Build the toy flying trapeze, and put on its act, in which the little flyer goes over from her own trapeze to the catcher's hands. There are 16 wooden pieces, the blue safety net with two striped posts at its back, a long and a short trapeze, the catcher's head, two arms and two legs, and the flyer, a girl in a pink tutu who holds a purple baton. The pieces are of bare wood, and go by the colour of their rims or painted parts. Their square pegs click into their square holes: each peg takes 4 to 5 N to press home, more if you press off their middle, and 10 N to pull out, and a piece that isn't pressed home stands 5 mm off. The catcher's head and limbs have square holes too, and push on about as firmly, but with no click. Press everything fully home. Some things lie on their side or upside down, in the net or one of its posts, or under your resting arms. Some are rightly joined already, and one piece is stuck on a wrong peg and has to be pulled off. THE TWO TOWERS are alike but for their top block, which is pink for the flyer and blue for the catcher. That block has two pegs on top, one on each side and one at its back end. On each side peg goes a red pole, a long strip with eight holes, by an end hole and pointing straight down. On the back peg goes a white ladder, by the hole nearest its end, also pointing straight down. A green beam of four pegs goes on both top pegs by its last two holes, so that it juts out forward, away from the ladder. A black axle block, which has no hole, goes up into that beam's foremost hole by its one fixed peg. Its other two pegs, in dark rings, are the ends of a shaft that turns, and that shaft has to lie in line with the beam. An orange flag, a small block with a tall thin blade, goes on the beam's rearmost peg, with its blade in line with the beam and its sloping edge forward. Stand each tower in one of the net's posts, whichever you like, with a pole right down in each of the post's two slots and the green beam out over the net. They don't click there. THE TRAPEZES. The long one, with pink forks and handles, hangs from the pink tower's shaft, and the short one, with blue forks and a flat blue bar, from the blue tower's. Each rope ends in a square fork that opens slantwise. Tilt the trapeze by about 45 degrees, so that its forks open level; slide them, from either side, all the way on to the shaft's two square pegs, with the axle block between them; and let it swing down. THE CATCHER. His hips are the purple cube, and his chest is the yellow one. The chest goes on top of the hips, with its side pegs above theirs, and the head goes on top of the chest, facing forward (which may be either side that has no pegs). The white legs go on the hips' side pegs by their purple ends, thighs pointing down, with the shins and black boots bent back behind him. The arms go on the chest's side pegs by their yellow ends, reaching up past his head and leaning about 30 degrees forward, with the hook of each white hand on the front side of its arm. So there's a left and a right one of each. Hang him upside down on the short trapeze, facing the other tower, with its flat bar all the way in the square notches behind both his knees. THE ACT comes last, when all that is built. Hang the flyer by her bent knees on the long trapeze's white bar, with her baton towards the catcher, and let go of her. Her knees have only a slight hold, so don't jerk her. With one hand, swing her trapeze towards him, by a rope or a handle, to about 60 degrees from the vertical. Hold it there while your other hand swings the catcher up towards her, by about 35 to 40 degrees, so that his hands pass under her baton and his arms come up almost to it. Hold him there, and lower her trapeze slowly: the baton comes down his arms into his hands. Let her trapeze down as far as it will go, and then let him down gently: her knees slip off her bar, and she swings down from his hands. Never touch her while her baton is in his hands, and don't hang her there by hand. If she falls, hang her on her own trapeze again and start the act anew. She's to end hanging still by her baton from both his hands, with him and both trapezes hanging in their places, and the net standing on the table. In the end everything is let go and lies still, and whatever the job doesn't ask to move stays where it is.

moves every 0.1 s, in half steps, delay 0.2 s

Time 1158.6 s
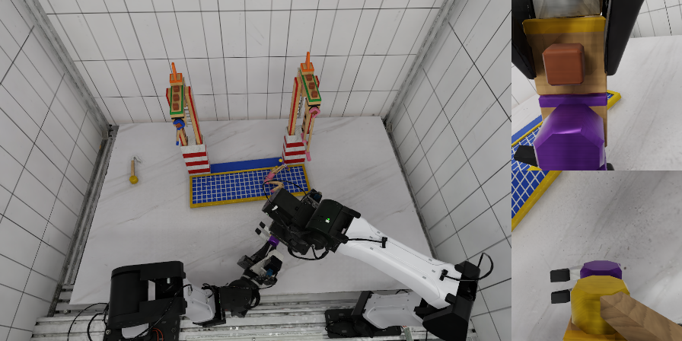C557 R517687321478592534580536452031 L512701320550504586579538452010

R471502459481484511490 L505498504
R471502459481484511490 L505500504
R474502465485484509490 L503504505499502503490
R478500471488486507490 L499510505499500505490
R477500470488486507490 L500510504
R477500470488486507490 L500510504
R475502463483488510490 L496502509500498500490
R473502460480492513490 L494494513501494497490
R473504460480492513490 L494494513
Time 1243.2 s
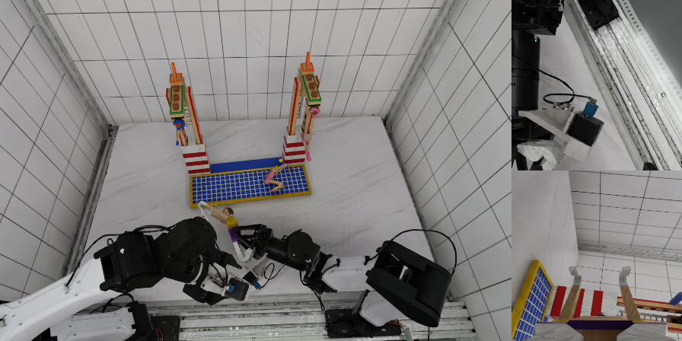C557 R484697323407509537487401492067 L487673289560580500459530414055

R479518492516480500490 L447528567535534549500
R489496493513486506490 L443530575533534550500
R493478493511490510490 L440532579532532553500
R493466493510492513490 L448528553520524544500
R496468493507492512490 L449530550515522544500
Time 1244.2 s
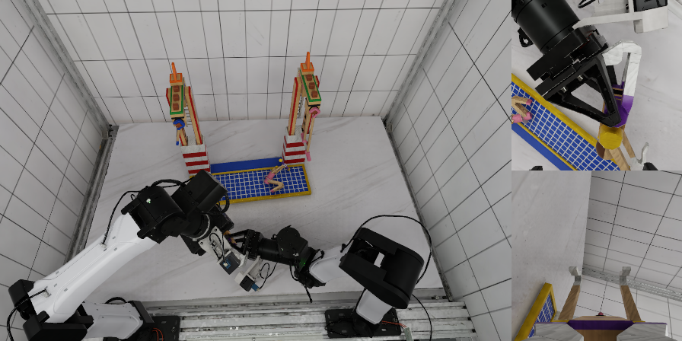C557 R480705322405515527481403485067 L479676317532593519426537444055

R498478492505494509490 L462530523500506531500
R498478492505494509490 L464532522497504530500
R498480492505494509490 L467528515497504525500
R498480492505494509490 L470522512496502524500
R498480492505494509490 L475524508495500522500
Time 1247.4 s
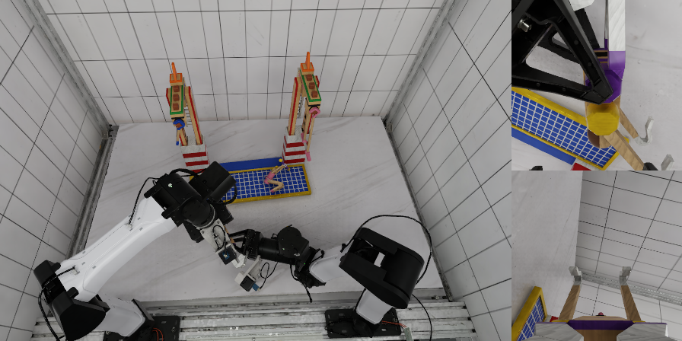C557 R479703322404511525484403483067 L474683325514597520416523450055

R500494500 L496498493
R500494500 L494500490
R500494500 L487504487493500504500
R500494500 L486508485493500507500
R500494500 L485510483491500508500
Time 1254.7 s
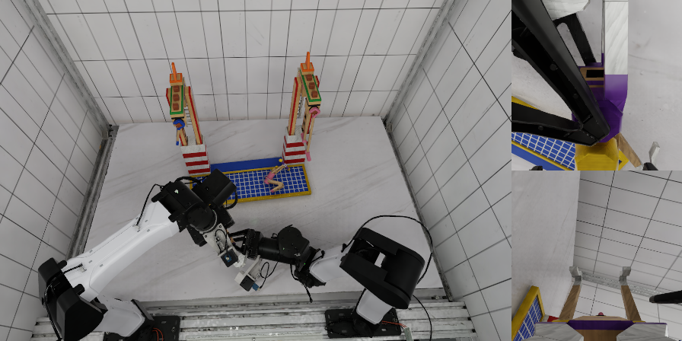C557 R479702322404511525485403482067 L475692325516597519417524449055

L503520505
L502518503
L501518502
L502520503
L499518503
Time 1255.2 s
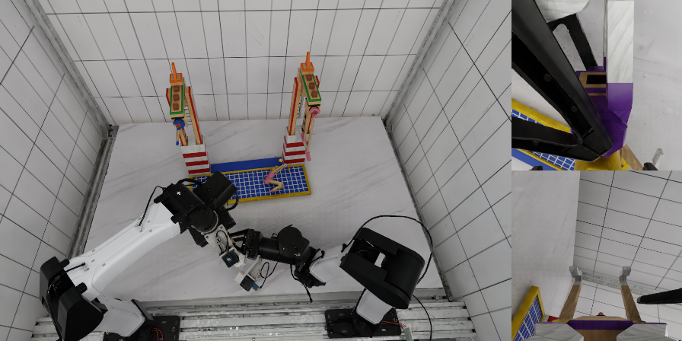C557 R479702322404511525485403482067 L476694326517597520417525449055

L498516501
L498512501
L498512501
L500512500
L497512499
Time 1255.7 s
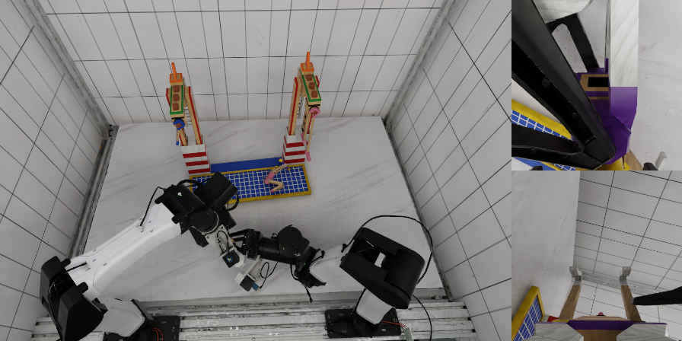C557 R479702322404511525485403482067 L476695326517596520417525450055

L497512499
L497512499
L497512499
L497512499
L497510499
L500508500
L500506500
L500506500
L500506500
L500506500
L500506500
L500506500
L500504500
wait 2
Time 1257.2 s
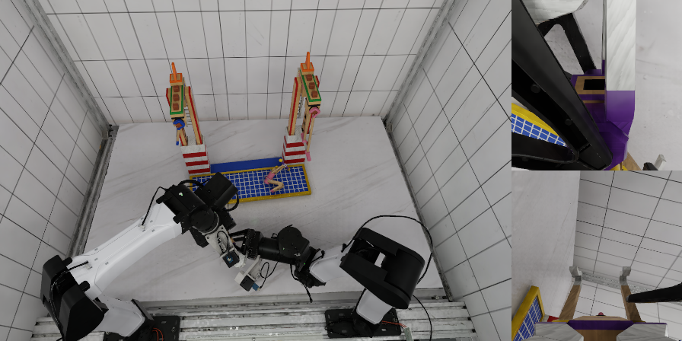C557 R479702322404511525485403482067 L476696326516597519417524449055

hold
L500500500500500500460
L500500500500500500460
L500500500500500500463
L502500499500500500474
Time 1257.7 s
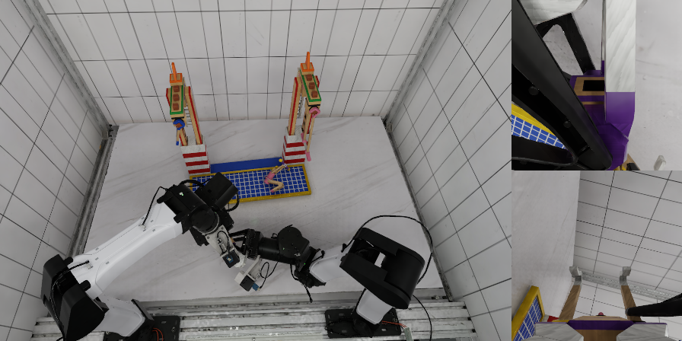C557 R479702322404511525485403482067 L476696326516597519417524449026

L500500500500500500474
L500500500500500500474
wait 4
R500500500500500500516
R500500500500500500516
R500500500500500500514
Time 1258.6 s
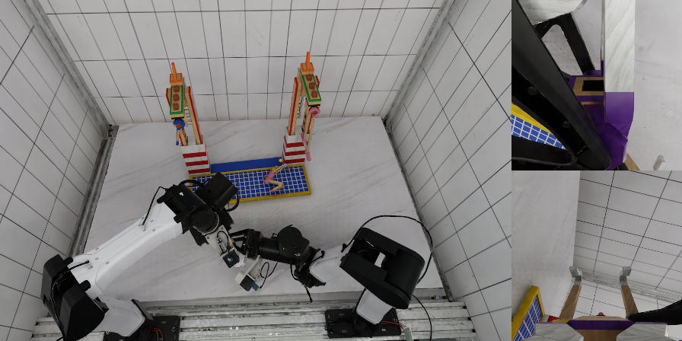C557 R479702322404511525485403482067 L476696326516597519417524449026

R502512499
R502510499
R502512499
R514510496
R528510492
R554508486
R575506477
R570506476
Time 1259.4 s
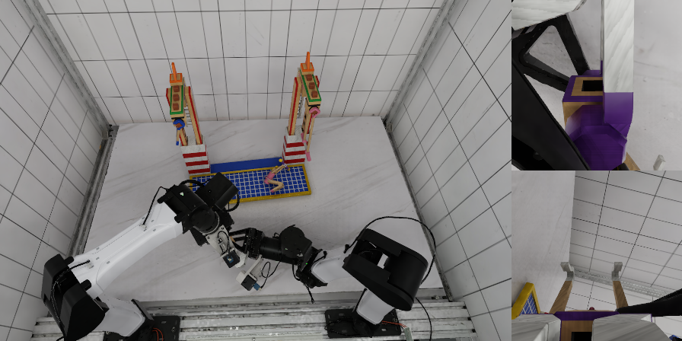C557 R484699322404508527487403481081 L476697326517597518417524449026

R556512477497496495500
R555520490494496490500
R567526502490496487500 L501498502
R565528526479500485500 L501496502
R556538541467500480500 L501496502
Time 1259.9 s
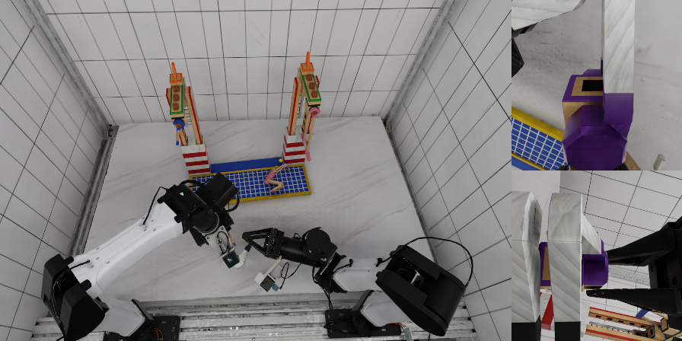C557 R498691323405500530492404475081 L476697326515597518417523449026

R539554542458498477500 L503496501
R519550554454498479500 L503496501
R503544559451498481500 L503496501
R497544565449498482500 L504496502
R494540567451498485500 L504496502
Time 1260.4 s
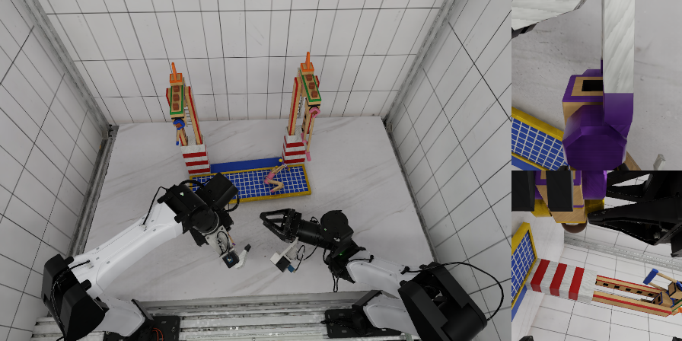C557 R505688335406507534487402484081 L475697326515597518417523449026

R493534565455498488500 L503496501
R489526563457498491500 L504496502
R489510558465496496500 L504496502
R488500554470496497500 L504496502
R488492549474494500500 L504496502
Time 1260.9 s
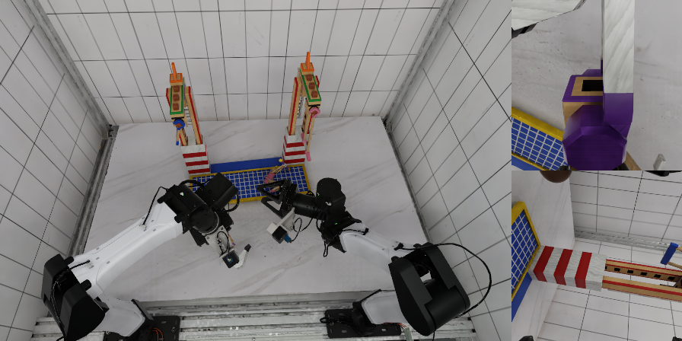C557 R503683351407512534485401495081 L475697326515597518417523449026

R489484544479494501500 L503496501
R489480540480494503500 L504496502
R490478537482494502500 L503496501
R491502524478494499500 L503496501
R490502525480494498500 L504496502
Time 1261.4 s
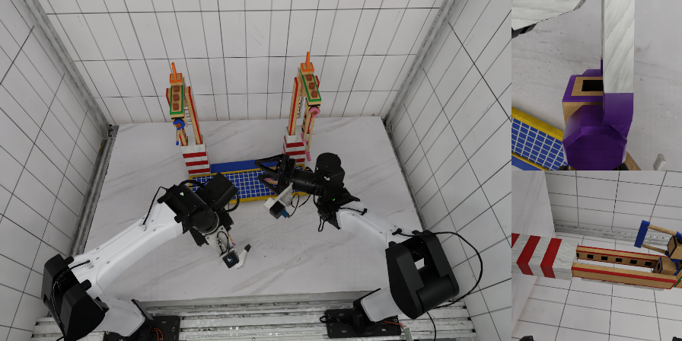C557 R501669361406505533491401491081 L475697326515597518417523449026

R489506523478494499500 L503498501
R487500529480496498500 L503496501
R489500528480496498500 L504498502
R492518521479498496500 L504496502
R490528522476498496500 L503498501
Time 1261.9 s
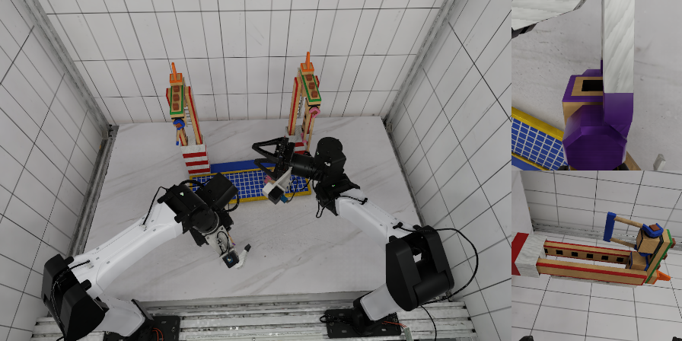C557 R499658365405500530496401487081 L475697326515597518417523449026

R489536521475498494500 L504496502
R487534522475498494500 L503496501
R488532519478498495500 L504496502
R488534519478498495500 L504496502
R488536519477498493500 L503496501
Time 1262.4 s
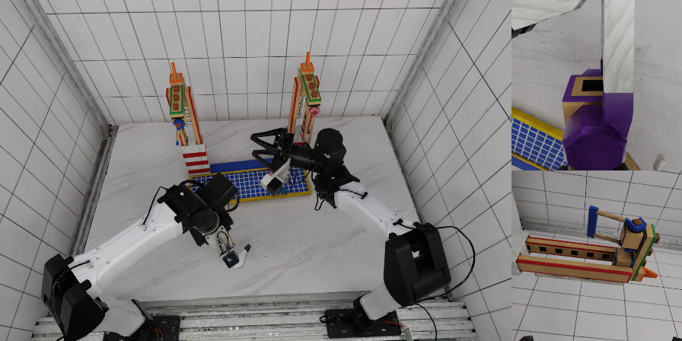C557 R498653367405498530497401486081 L475697326515597518417523449026

R488536519477498493500 L504496502
R488538519477498493500 L504496502
R491544515477498493500 L504496502
R492550514475498494500 L503496501
R494552513474498492500 L504496502
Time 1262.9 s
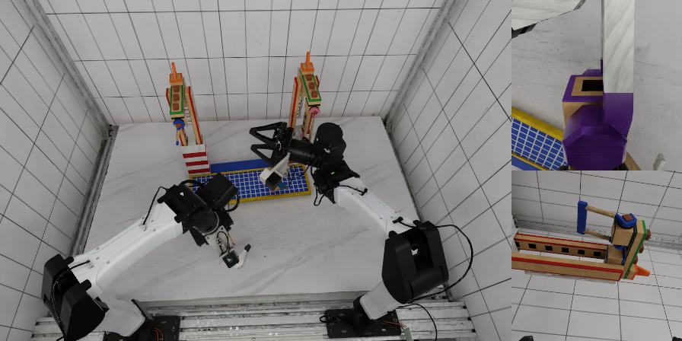C557 R497650369405497530498401485081 L475697326515597518417523449026

R494552513477498493500 L503498501
R493552511477500493500 L503496501
R493552511477500493500 L503496501
R493550511477500493500 L503496501
R493552511477498493500 L503498501
R493552511477498493500 L504496502
R493550511477498493500 L503498501
R494550513477500493500 L503496501
R494550513477500493500 L503498501
R494550513479500492500 L504496502
R500500500500500500500 L500500500
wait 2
R500510500
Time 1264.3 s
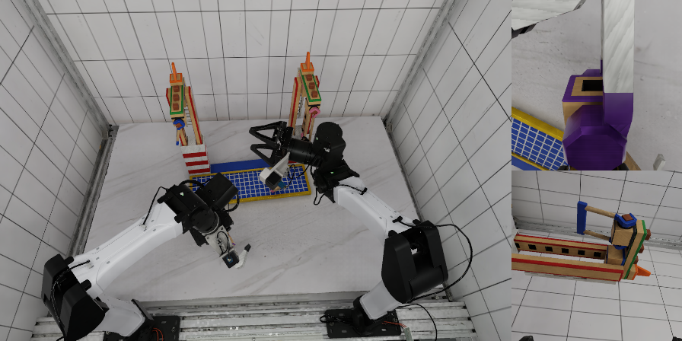C557 R497649369405496530499401484081 L475697326515597518417523449026

R498512501493500497500
R498514501493500497500
R498514501493500497500
R500510500495500499500
R500504500497500499500
R500502500500500500500
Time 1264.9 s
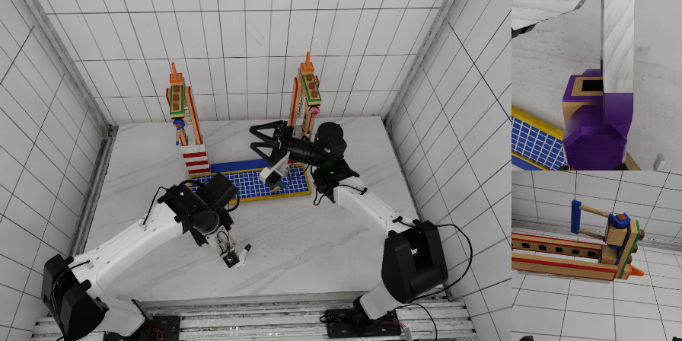C557 R497648369405495530500401483081 L476697326515597519417523449026

R500504500
R500508500
R500510500493500497500
R500512500493500497500
R498514501493500497500
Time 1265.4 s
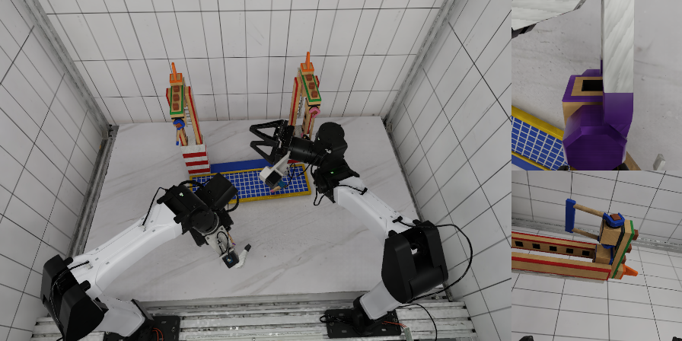C557 R497647369405494529501402481081 L475697326516597519417523449026

R499514503493500497500
R499516503493500497500
R499516503493500497500
R499516503493500497500
R499516503493500497500
R499516503492500498500
R498516501493500497500
R498516501493500497500
R498516501492500498500
R499516503492500498500
R499516503492500498500
R499516503492500498500
R499516503492500498500
R499516503493500497500
R498516501493500497500
R498514501493500497500
R498512501493500497500
R499512503495500499500
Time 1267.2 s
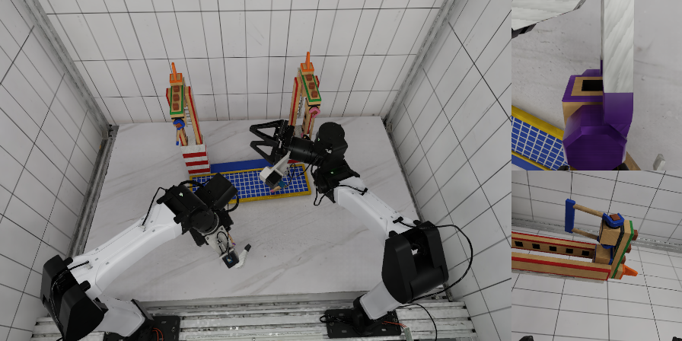C557 R497647369405494529500402481081 L475697326516597519417523449026

R499510503
R499508503
R498508501
R498508501
R498508501
R499508503
R499508503
R499508503
R499508503
R498508501
R499516503493500497500 L503498501
R498524504490500495500 L504498502
R497538507482498494500 L504498502
R495548508479498492500 L504498502
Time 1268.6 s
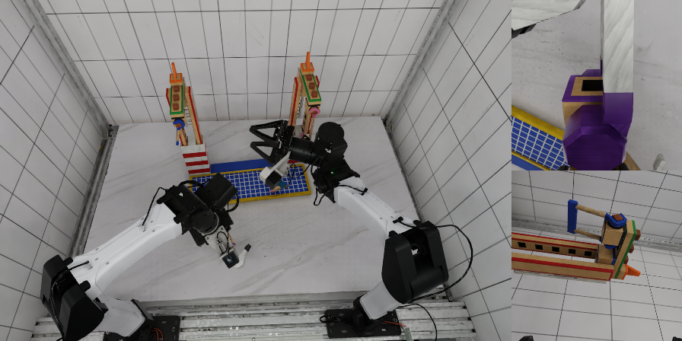C557 R497648369405495530500401483081 L475697326516597519417523449026

R494558509476498491500 L504498502
R493566511472498489500 L504498502
R492572514469498488500 L504498502
R492574514468498489500 L504498502
R493562511473498491500 L504498502
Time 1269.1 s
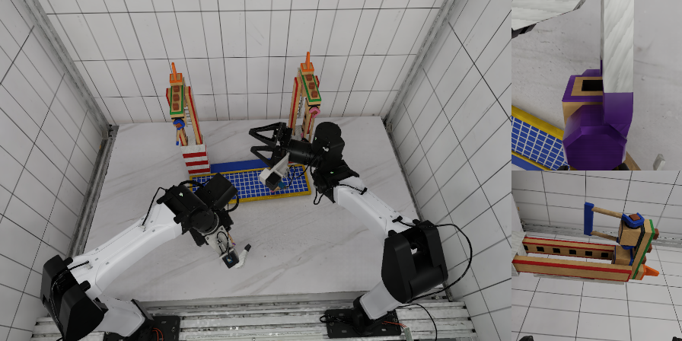C557 R497654370405502530496400494081 L475697326516597519417523449026

R494550509480498494500 L504498502
R496534505485498495500
R496526505489498497500
R497514502495498499500
R497504502500498500500
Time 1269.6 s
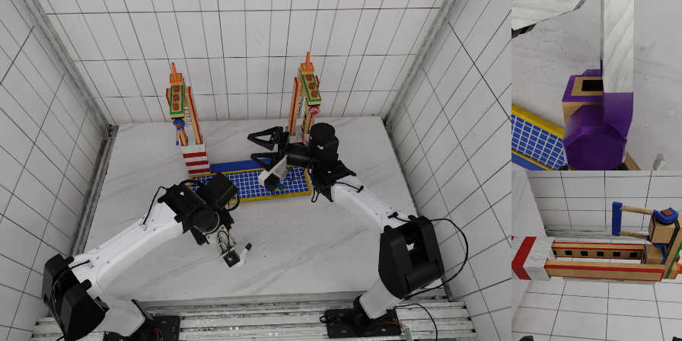C557 R497660370405508529492400503081 L476696326516597519417524449026

R497498502504498502500
R497492502507500503500
R498486501509500504500
R498488501508500502500
R500486500509500504500
R500482500511500503500
